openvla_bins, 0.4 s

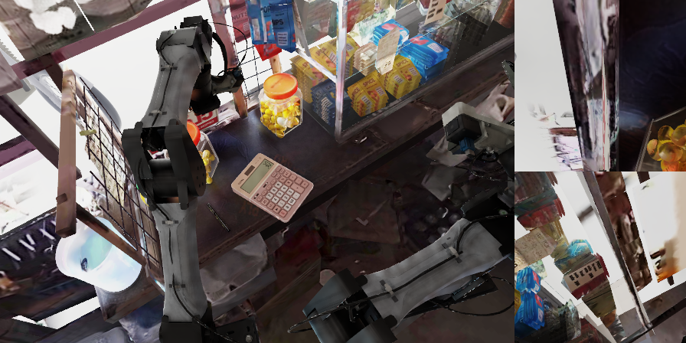R 336 -120 501, -23 -87 44, 32 -49 -81, 92. L -146 -157 838, -14 30 94, 49 85 -20, 2. Camera 713, -15 -55 -82

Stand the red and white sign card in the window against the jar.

128 128 128 128 128 128 254 128 128 128 128 128 128 0
